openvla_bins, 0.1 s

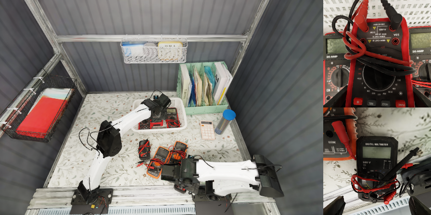R 107 372 722, 5 56 83, 92 30 -26, 87. L -32 54 942, -2 17 98, 100 -2 2, 76. Camera 873, 0 -63 -78

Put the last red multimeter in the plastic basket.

128 128 128 128 128 128 255 128 129 129 128 128 128 106
